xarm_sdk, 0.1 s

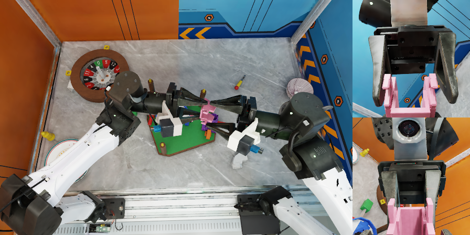R 219 -77 365, 27 96 -11, 59 -7 80, 58. L 237 -50 358, -17 -98 2, -57 8 -82, 33. Camera 33 21 837, 36 -1 -93, -3 -100 0
right.set_servo_cartesian([219.5, -76.8, 364.6, 98.1, -35.8, 159.5])
right.set_gripper_position(528)
left.set_servo_cartesian([236.7, -50.0, 358.4, -88.6, -35.3, 169.2])
left.set_gripper_position(305)

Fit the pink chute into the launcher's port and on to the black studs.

right.set_servo_cartesian([219.8, -77.5, 366.7, 97.5, -35.4, 159.6])
right.set_gripper_position(534)
left.set_servo_cartesian([236.6, -50.0, 358.2, -88.7, -35.4, 169.3])
left.set_gripper_position(0)
